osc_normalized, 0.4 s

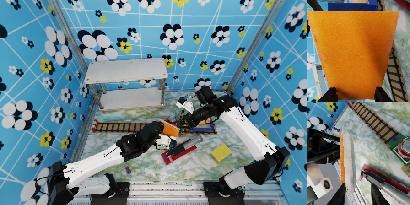R 248 -68 278, -1 70 -71, 68 -52 -53, 43. L 249 32 246, 74 -45 -50, -43 25 -87, 54. Camera -115 62 894, 64 1 -77, 0 -100 -1

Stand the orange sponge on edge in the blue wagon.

[0.003, -0.003, -0.001, -0.002, 0.006, -0.004, 0.09, 0.000, 0.000, -0.002, 0.000, 0.000, 0.000, 0.08]
